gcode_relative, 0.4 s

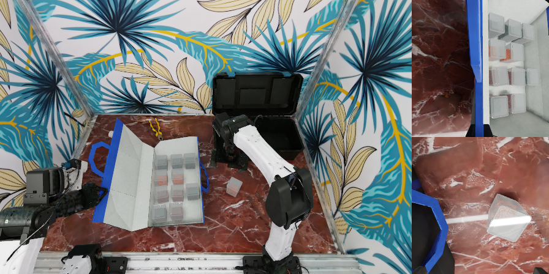R 309 -157 163, 1 2 -100, -16 -99 -2, 86. L 176 248 245, 59 -34 -73, 7 -88 47, 5. Camera -111 -66 884, 62 -1 -78, 0 -100 1

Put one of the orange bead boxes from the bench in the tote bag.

T1 G91 G1 X-4.3 Y-19.7 Z-19.3 A-1.1 B1.8 C-9.8 S86.4
T2 G91 G1 X0.0 Y0.0 Z0.0 A0.0 B0.0 C0.0 S0.0
